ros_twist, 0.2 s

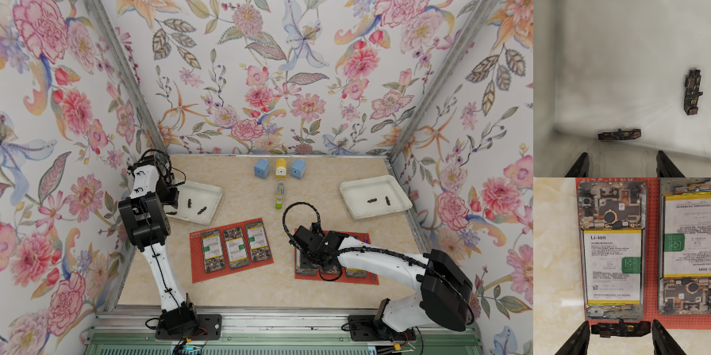R 194 -96 72, 27 1 -96, -6 -100 -2, 46. L 426 465 48, 2 0 -100, 2 -100 0, 55. Camera -113 67 913, 63 -1 -78, 0 -100 1

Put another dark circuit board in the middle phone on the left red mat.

right_twist: {linear: {x: -0.022, y: 0.019, z: -0.011}, angular: {x: 0.00, y: 0.00, z: 0.00}}
right_gripper: {position: 0.040}
left_twist: {linear: {x: 0.000, y: 0.000, z: 0.000}, angular: {x: 0.00, y: 0.00, z: 0.00}}
left_gripper: {position: 0.055}
